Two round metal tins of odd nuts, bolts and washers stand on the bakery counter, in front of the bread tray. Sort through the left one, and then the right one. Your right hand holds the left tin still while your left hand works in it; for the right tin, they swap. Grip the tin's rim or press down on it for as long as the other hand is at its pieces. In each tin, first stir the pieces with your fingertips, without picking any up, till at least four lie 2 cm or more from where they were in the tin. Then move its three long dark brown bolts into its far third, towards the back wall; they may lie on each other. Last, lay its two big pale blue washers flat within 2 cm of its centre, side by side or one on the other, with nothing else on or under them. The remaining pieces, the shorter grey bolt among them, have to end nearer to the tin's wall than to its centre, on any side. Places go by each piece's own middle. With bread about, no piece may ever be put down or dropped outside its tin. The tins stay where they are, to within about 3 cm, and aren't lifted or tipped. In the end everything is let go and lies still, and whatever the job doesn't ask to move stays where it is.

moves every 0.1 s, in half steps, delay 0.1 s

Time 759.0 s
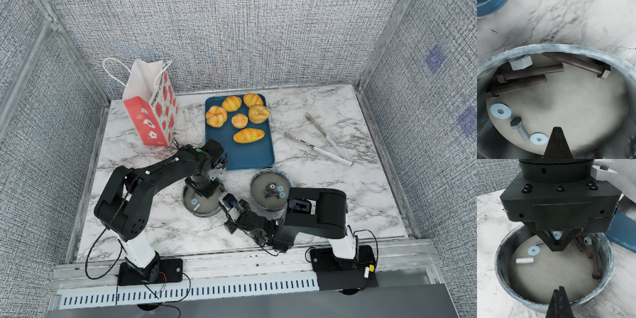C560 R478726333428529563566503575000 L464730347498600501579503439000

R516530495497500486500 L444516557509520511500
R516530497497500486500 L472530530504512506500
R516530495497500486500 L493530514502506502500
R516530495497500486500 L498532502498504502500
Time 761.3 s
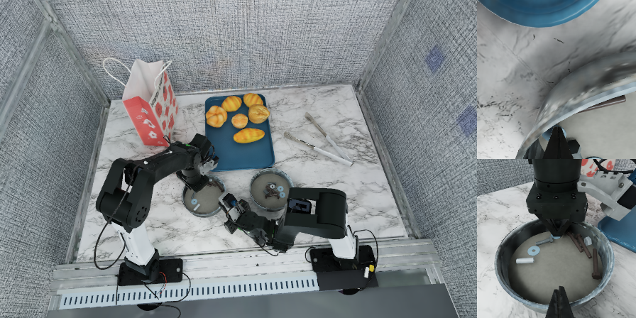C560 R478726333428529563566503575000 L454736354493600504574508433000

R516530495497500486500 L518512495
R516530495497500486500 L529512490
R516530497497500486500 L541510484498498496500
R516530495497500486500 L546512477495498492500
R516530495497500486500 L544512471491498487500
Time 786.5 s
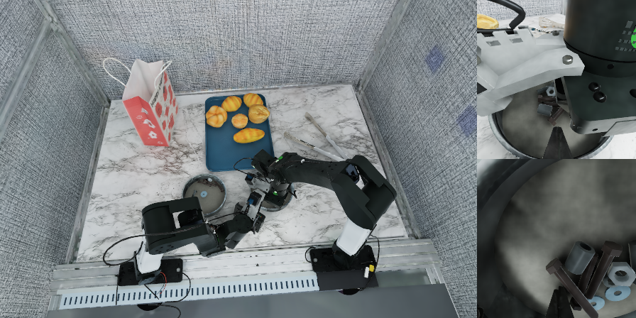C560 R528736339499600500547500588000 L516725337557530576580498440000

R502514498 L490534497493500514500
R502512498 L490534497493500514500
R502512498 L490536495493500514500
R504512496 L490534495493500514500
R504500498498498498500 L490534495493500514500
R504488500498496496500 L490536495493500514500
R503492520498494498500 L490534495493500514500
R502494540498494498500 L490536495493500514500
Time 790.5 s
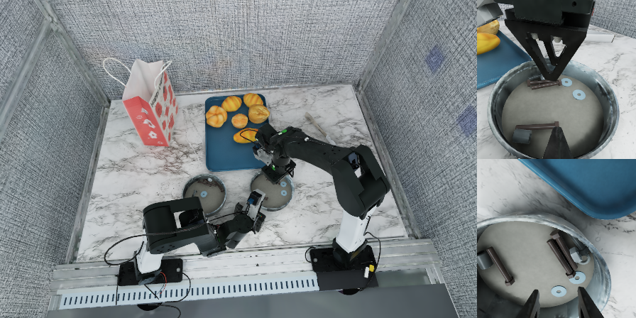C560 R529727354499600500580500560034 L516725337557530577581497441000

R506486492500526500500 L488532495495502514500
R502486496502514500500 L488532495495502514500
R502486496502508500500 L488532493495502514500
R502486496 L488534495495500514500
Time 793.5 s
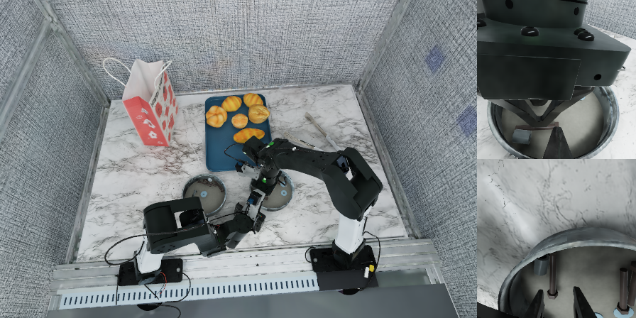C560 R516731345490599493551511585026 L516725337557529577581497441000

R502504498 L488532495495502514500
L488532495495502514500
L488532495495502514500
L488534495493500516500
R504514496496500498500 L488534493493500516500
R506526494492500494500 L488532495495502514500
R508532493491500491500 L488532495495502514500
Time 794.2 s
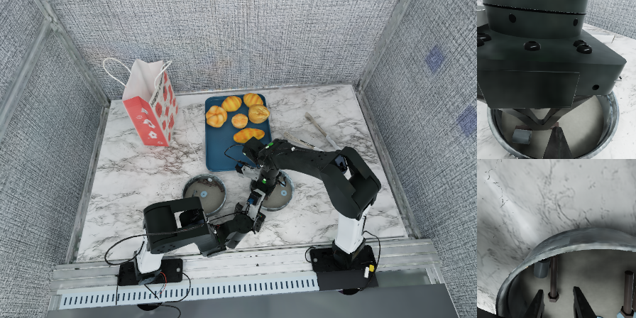C560 R517733345492599491551512585026 L516725337557529577581497441000

R508530493493500492500 L488532495495500514500
R506520494494500494500 L488534495493500516500
R506524492494500494500 L488534495493502516500
R506524494494500494479 L488532495495502514500
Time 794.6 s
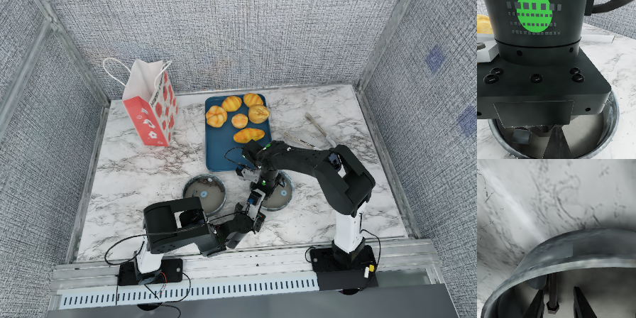C560 R517736344494599489552513585026 L516725337557529577581497441000

R506524494494500494479 L488532495495502514500
R507522488492500496491 L488532495495500514500
R505522486492500494495 L488534493493502516500
R508484498496504496495 L488534495493502516500
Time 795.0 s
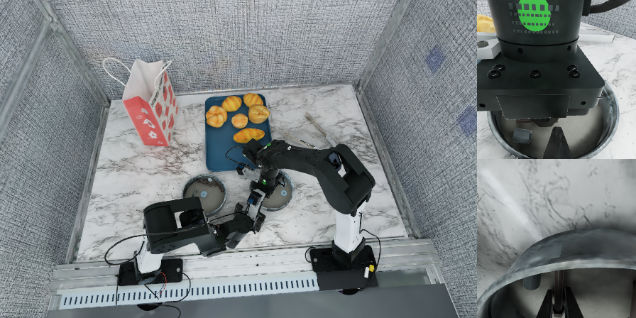C560 R518736345494599490553512584011 L516725337557529577581497441000

R509448509502510498495 L488532495495502514500
R509444523504538494490 L488532495495502514500
R504446536508566493490 L488532495495502514500
R501454550513594489490 L488534493493502516500
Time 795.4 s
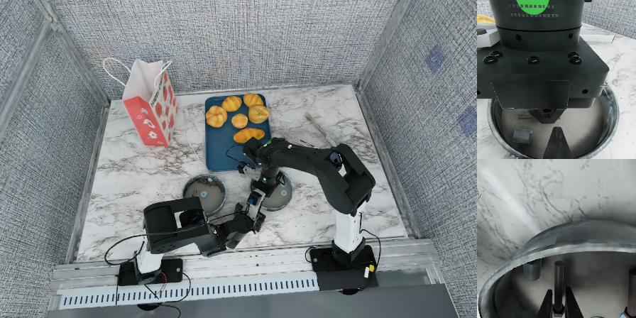C560 R519734346496599488559512580011 L516725337557529577581497441000

R503464556515614485490 L488534493493500516500
R502476558515624485490 L488534495493500516500
R502488558515628485490 L488532495495502514500
R505502544511604487490 L488532495495502514500
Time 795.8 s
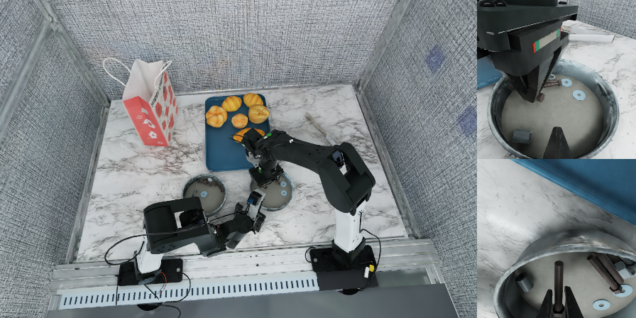C560 R517730353496600496591506542011 L516725337557529577581497441000

R502506536511580491490 L488532495495502514500
R503516524510546495490 L488534493493502514500
R501524520510524497490 L488534493493500516500
R503522516508512496490 L488534495493500516500
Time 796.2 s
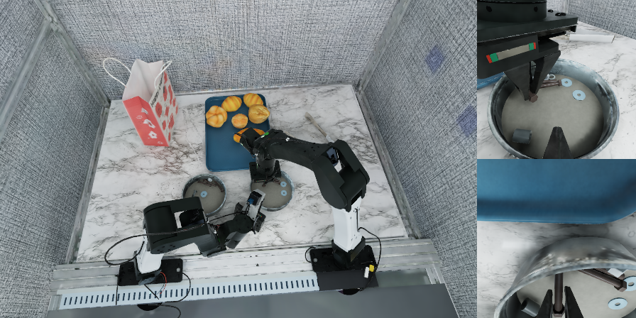C560 R517732356498600498600502508011 L516725337557529577581497441000

R507520508504508494490 L488532495495500514500
R507504508504506494514 L488532495495502514500
R509492509506504494506 L488532495495502514500
R512472507506496494500 L488532493495502514500
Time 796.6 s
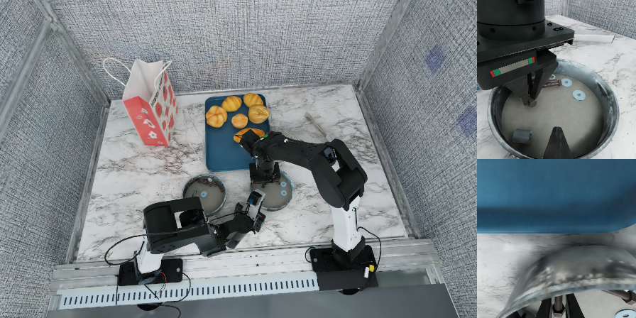C560 R517735356499600498600502505016 L516725337557529577581497441000

R514452505506488494500 L488534493493500516500
R536436500508458496500 L488534493493500516500
R552422501512430501500 L488532495495500516500
R572436494510412503500 L488532495495500514500
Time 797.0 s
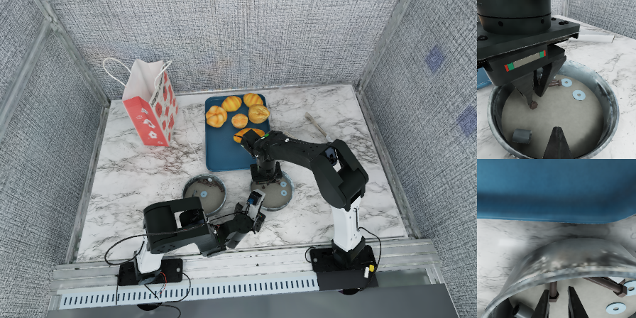C560 R519732355500600497599501516017 L516725337557529577581497441000

R585468481504402498500 L488532495495502514500
R563490482500426494500 L488532495495502514500
R533494490502450494500 L488532495493502514500
R510486503506472498500 L488534493493502516500
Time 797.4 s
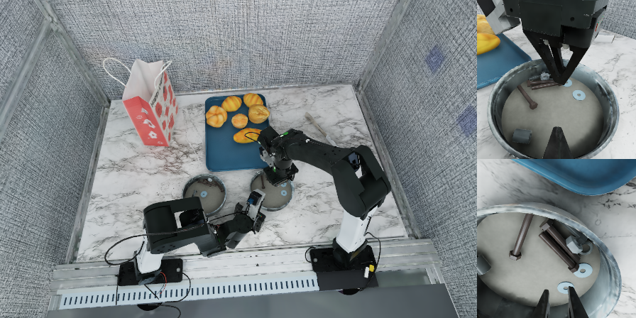C560 R530729353499600497586502550017 L516725337557529577581497441000

R504484504508486498500 L488534493495502516500
R504484504508492498500 L488532495495502514500
R502482506508496498500 L488532495495500514500
R502484506506498500500 L488532495493500514500
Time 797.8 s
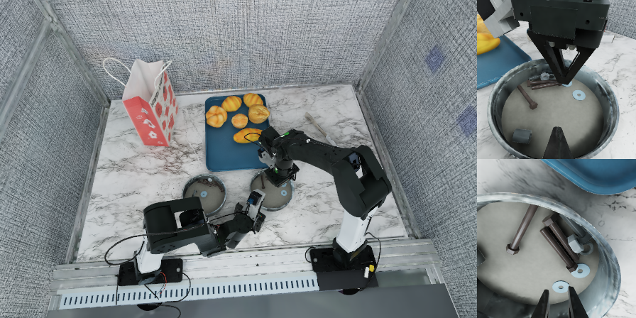C560 R531728352500600497582502558017 L516725337557529577581497441000

R500488504 L488534495493500516500
R500494502 L488532493495502514500
L488532495495502514500
L488532495495502514500
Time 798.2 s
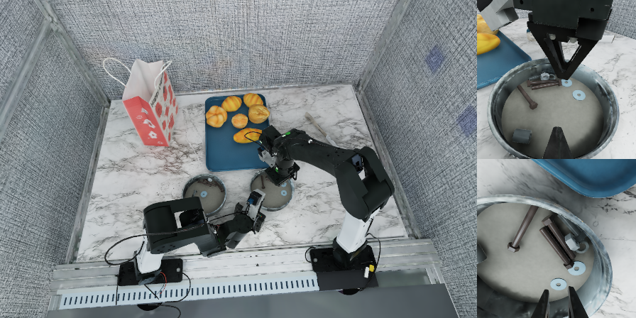C560 R531727353500600499581501558017 L516725337557529577581497441000

R515502511504516494483 L488534495493502516500
R529508522509532489483 L488534495493500516500
R535520524509540487500 L488534495493500516500
R533534522509540487500 L488532495495502514500
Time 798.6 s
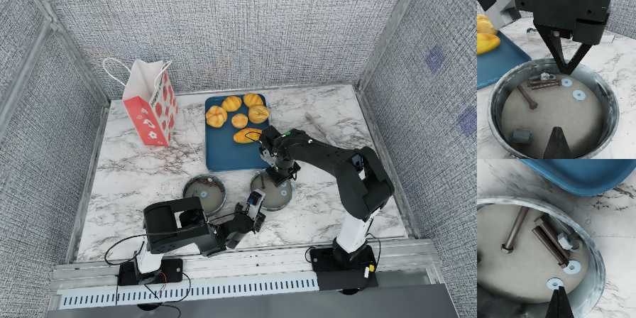C560 R533727354503600502585496552000 L516725337557529577581497441000

R523542515504528492500 L488532495495502514500
R516548507500514494500 L488532495495502514500
R508544502498508498500 L488534495493500516500
R506536500498506500500 L488534493493502516500
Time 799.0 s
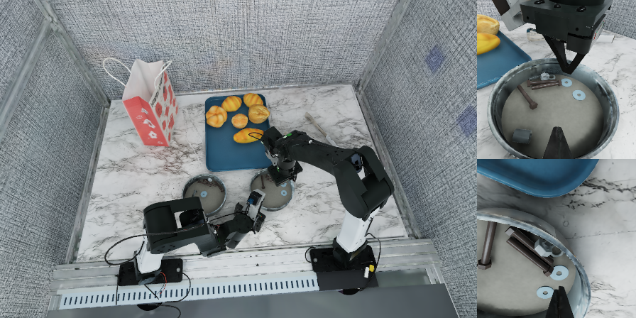C560 R535730356506600504589493544000 L516725337557529577581497441000

R506528500498506500500 L488532495495502514500
R506524500498506500500 L488532495495502514500
R506520502496506500500 L488532495495500514500
R506520500496506500500 L488534493493500516500
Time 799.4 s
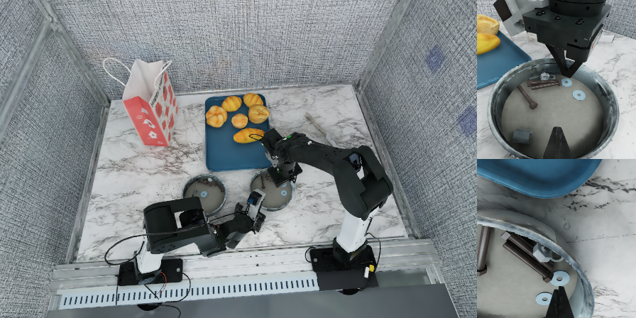C560 R535731356506600505589493544000 L516725337557529577581497441000

R504518498 L488534495493502516500
R500512498 L488532495495502514500
R498506498 L488532495495502514500
L488532495495502514500
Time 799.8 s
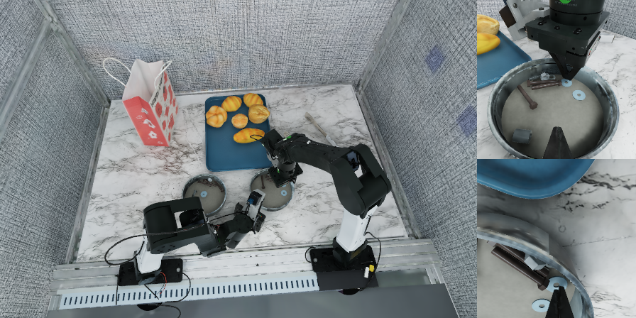C560 R536734356507600504590492542000 L516725337557529577581497441000

L488534495493500516500
L488534493493500516500
R500508500 L488532495495502514500
R500520500 L488532495495502514500
R500526500 L488532495495502514500
R502526500 L488534493493502516500
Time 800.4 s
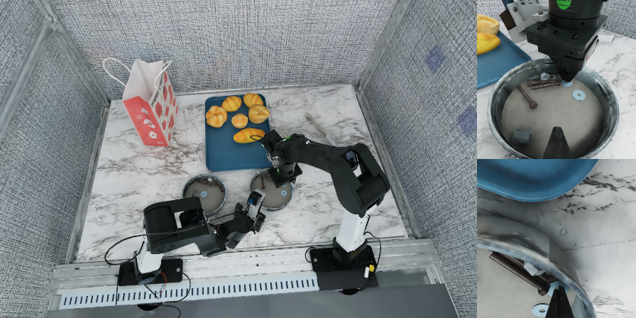C560 R536735356506600503591493542000 L516725337557529577581497441000

R500518500 L488534493493500516500
R502518496 L488534495493500516500
R503518488 L488532495495502514500
R503514480 L488532495495502514500
R500512468 L488532495495502514500
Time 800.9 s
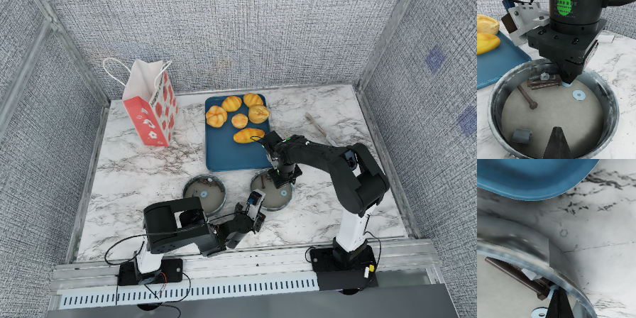C560 R536736356506600504591493542000 L516725337557529577581497441000

R499510456 L488532493493502514500
R485508457494498500500 L488534493493500516500
R471508456488498503500 L488534495493500516500
R464508464486498505500 L488532495495502514500
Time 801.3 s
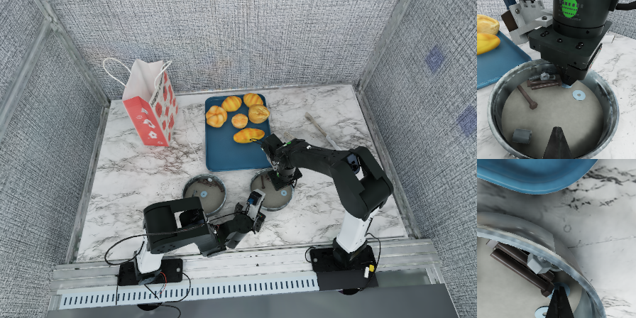C560 R535736355506600508591492540000 L516725337557529577581497441000

R458506469486498507500 L488532495495502514500
R456506473485498509500 L488532495495502514500
R451506475485498511500 L488532495493500516500
R451506475487498511500 L488534493493500516500
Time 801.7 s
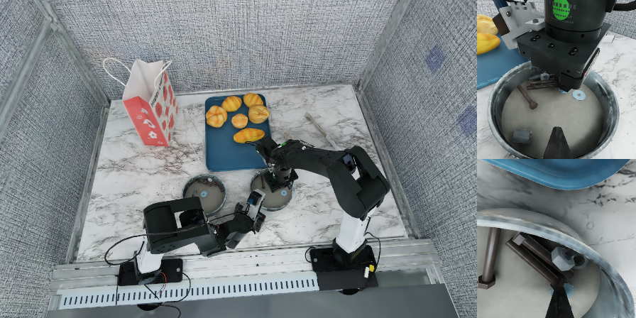C560 R532736353505600505591493541000 L516725337557529577581497441000

R453506475489498509500 L488532495495502514500
R457506477492496507500 L488532495495502514500
R461504480492498507500 L488532495495500514500
R465504480492498505500 L488534493493502516500
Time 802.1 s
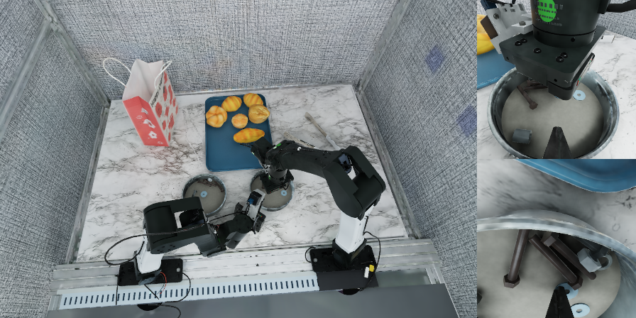C560 R528736351503600503591496541000 L516725337557529577581497441000

R465502480492498505500 L488534495493502516500
R463502480494498506500 L488532495495500514500
R469502482494498506500 L488532495495502514500
R479502487494498504500 L488532495495502514500
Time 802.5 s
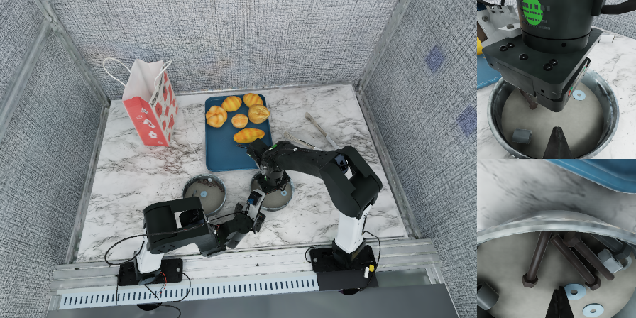C560 R524736349502600502591498541000 L516725337557529577581497441000

R486500495 L488532493495502514500
R488500495 L488534493493502516500
R488500495 L488534495493500516500
R500500500500500500500 L488534495493502516500
L488532495495502514500
L488532495495502514500
L488532495495502514500
L488534493493502516500
L488534493493500516500
L488534495493500516500
L488532495495502514500
L488532495495502514500
L488532495495502514500
L488534493493502516500
L488534493493500516500
R500474496500494500500 L488534495493500514500
R502448494500488500500 L488532495495502514500
R512440497502460500500 L488532495495502514500
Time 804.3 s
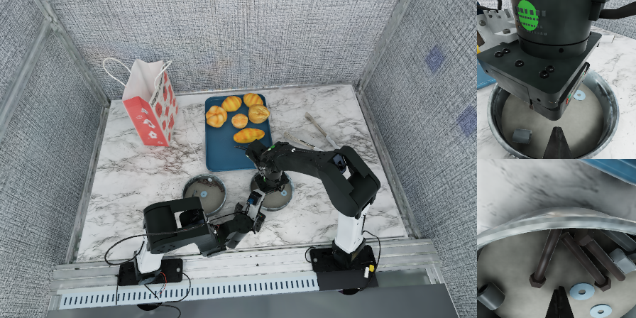C560 R524736348502600499591498542000 L516725337557529577581497441000

R520436503508432504500 L488532495495502514500
R532446508512402507535 L488534495493500516500
R540462508512382507535 L488534493493500516500
R550486503508370500522 L488532495495502516500
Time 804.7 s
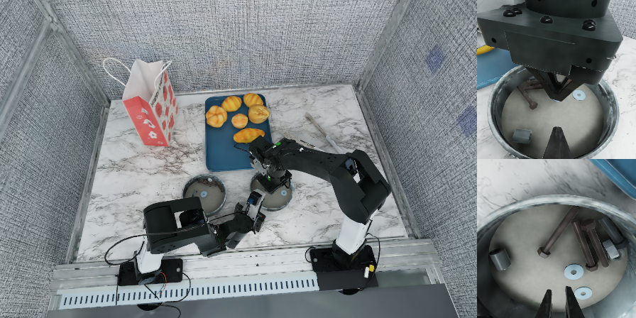C560 R527729348499600503569499572034 L516725337557529577581497441000

R548502503506362498500 L488532495495502514500
R530512502504404500500 L488532495495502514500
R514518503504450502500 L488532495495500514500
R502516504504478502500 L488534495493500516500
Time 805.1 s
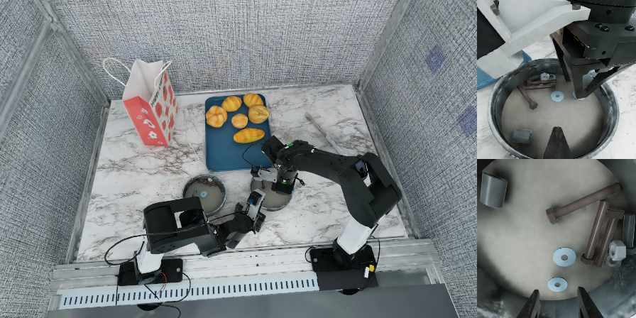C560 R534732348499600502530499595034 L516725337557529577581497441000

R502516502502490502500 L488534495493502516500
R502510500500494500500 L488532495495502514500
R502506498 L488532495495502514500
L488532495495502514500
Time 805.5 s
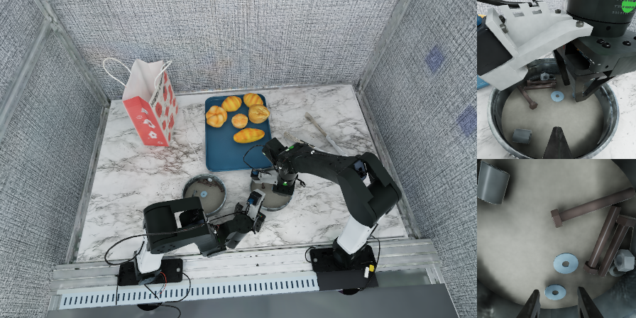C560 R534734348498600503525498597034 L516725337557529577581497441000

L488534495493500516500
R504500498 L488534493493502516500
R504500498 L488532493495502514500
L488532495495502514500
L488532495495502514500
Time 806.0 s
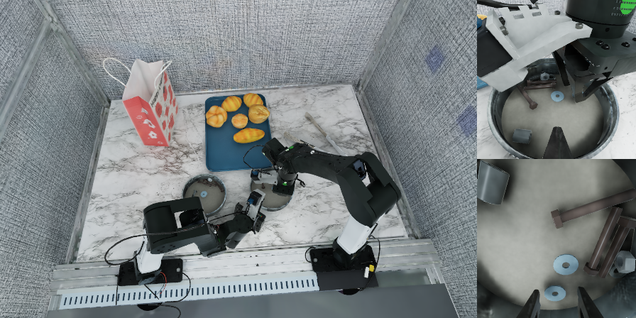C560 R534734348498600503524498597034 L516725337557529577581497441000

L488534495493500516500
L488534493493500516500
L488534495495502516500
L488532495495502514500
L488532495495502514500
R504496494 L488532495493500514500
R508490493 L488534495493500516500
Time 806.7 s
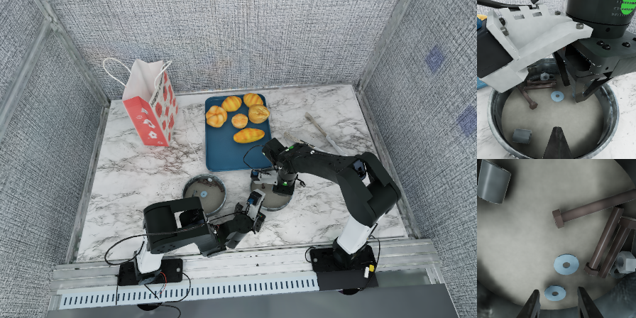C560 R534734348498600503523498597034 L516725337557529577581497441000

R506496494 L488532495495502516500
R502500500 L488532495495502514500
R500498504 L488532495495502514500
R498496506 L488532495495500514500
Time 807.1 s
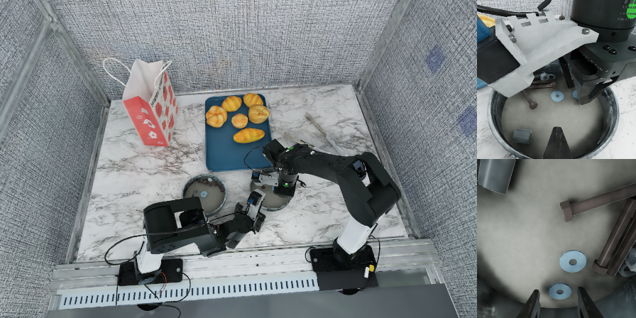C560 R535735347500600501523499597034 L516725337557529577581497441000

R498494506 L488534493493500514500
R498494508 L488534495493502516500
R498494508 L488534495495502516500
R496494506 L488532495495502514500
R496494506 L488532495495502514500
R496494504 L488532493493502514500
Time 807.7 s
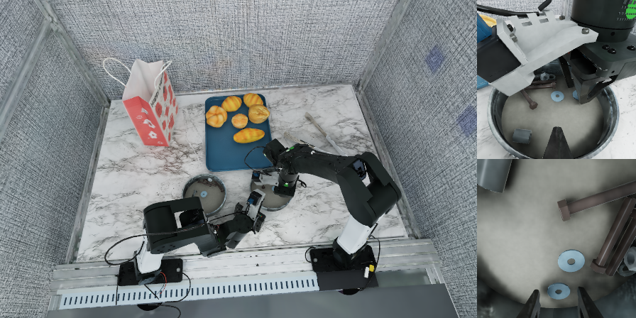C560 R535735347500600501524499597034 L516725337557529577581497441000

R496496504 L488534493493500516500
R498496502 L488534495493500516500
R498496502 L488532495495502514500
L488532495495502514500
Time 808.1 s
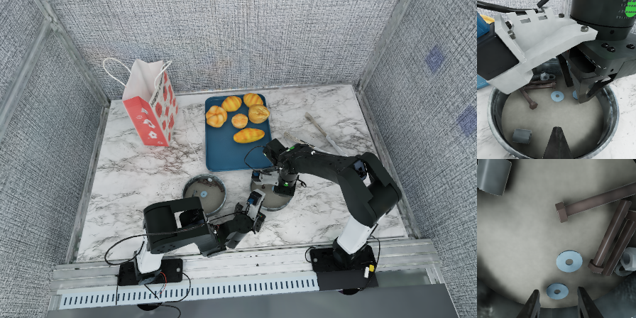C560 R535734348499600502524498597034 L516725337557529577581497441000

L488532495495502514500
L488532495495500516500
L488534493493500516500
R500504498 L488534495493500516500
R502510496496500498500 L488532495495502514500
R504516494494500498500 L488532495495502514500
R506522492492500496500 L488532493495502514500
R509528491490500493500 L488534495493500516500
R511534489489500491500 L488534493493502516500
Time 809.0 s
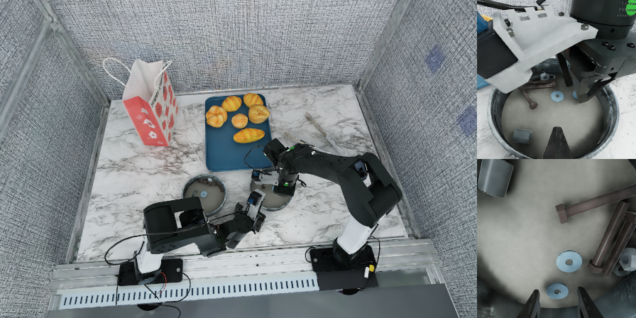C560 R535735347499600502524499597034 L516725337557529577581497441000

R509530489491500491479 L488532495495502514500
R507524490492500494479 L488532495495502514500
R507520490492500496489 L488532495495502514500
R509520491492500496494 L488534493493502516500
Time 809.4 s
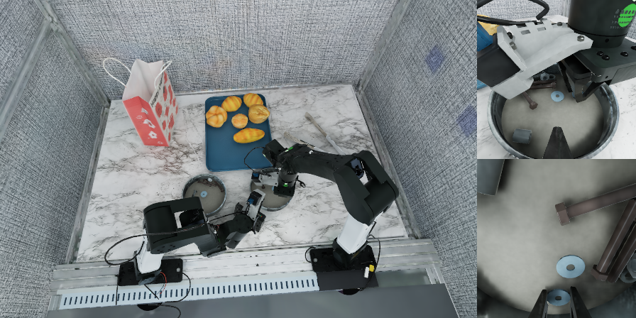C560 R535736347500600501524499597020 L516725337557529577581497441000

R505496490492502496494 L488534493493502516500
R499472490494502496494 L488534493493502516500
R470472492494504496504 L488532495495502514500
R442478498496506496500 L488532495495502514500
R420494499498504498500 L488532495495502514500
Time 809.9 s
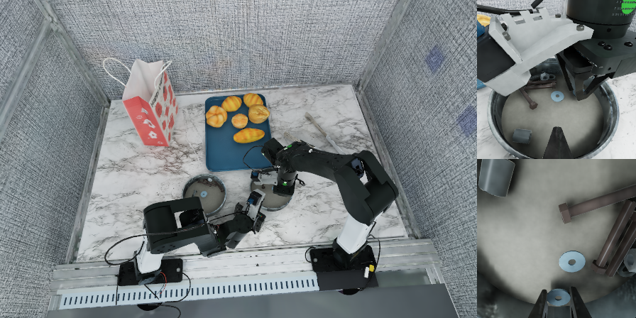C560 R533733347501600500524500597020 L516725337557529577581497441000

R418514497496504496500 L488534493493502516500
R450524497498504498500 L488534493493500516500
R474528500500502498500 L488534495493502516500
R494522502 L488532495495502514500
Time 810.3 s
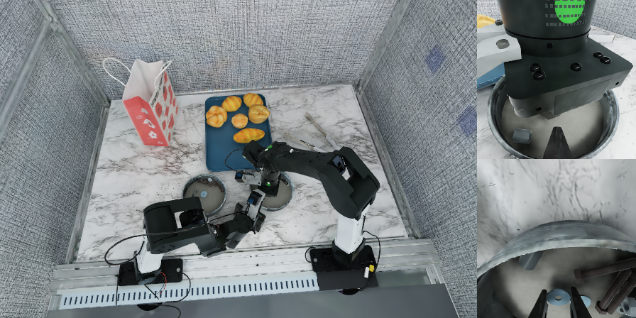C560 R521735347501600499522501598020 L516725337557529577581497441000

R500522500500504498500 L488532495495502514500
R506514496498504496514 L488532495495502514500
R506506494496504496508 L488534495493500516500
R510486497496508496500 L488534493493500516500
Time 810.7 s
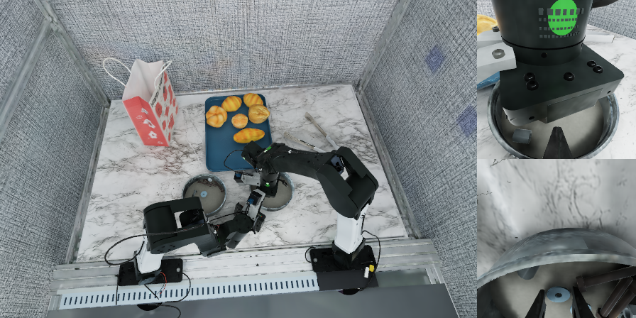C560 R520736347500600499522501597027 L516725337557529577581497441000

R514466503500512494500 L488532493495502514500
R520442501500536494500 L488532495495502514500
R522422501502558494500 L488532495495500514500
R531422510506566498500 L488534493493502516500
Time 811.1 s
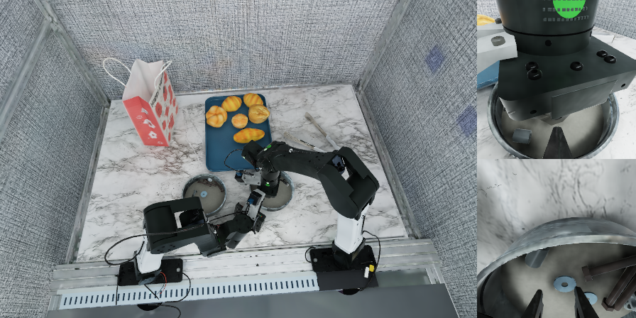C560 R521732346501600497530503595028 L516725337557529577581497441000

R541434513508566502500 L488534493493502516500
R537460510504548500500 L488532495495500514500
R526478504502530498500 L488532495495502514500
R514494495498514496500 L488532495495502514500
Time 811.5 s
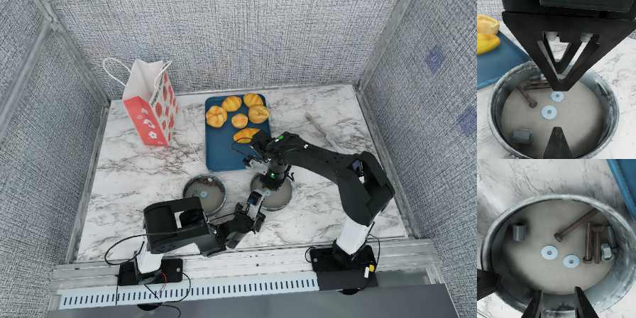C560 R525723348498600500555501584028 L516725337557529577581497441000

R508498495500508496500 L488532495495502514500
R506498496500506496500 L488534493493502516500
R506498496 L488534493493502516500
R506498496 L488534493493502516500
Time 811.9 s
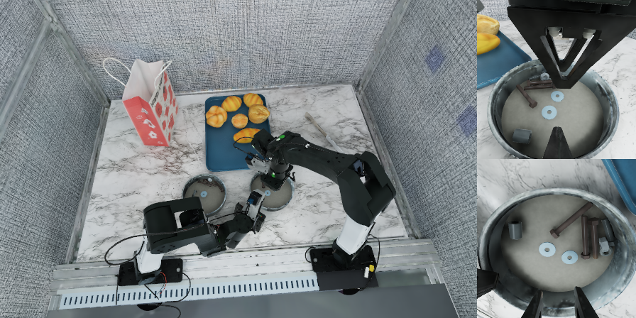C560 R526723348499600500559501581028 L516725337557529577581497441000

R504498498 L488532495495502514500
R504498498 L488532495495502514500
L488532495495502514500
L488534493493502516500
